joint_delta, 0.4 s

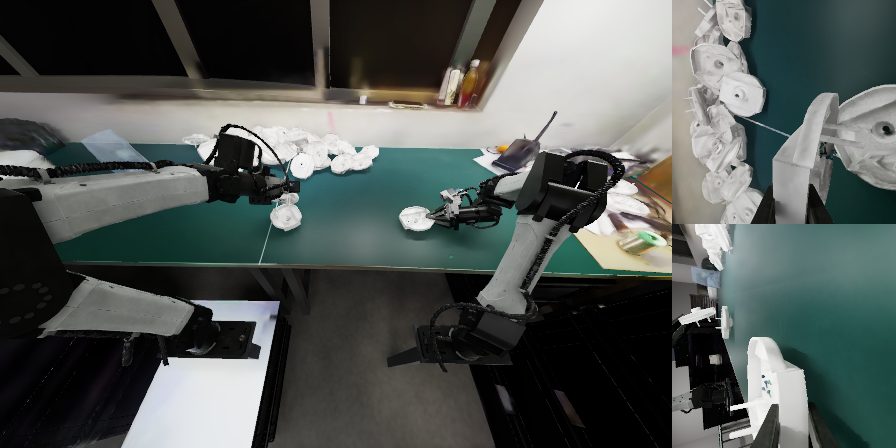R joints -27 135 88 -65 -63 -36, 388 -337 27, 24 87 -42, 8 -45 -89, 19. L joints -17 83 54 -14 0 79, 392 191 155, 71 -22 -67, -69 0 -72, 18. Camera -71 -4 557, 62 1 -78, 2 -100 0

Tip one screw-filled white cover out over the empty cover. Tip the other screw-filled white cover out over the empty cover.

R500500500500500500497 L484450365704467508496
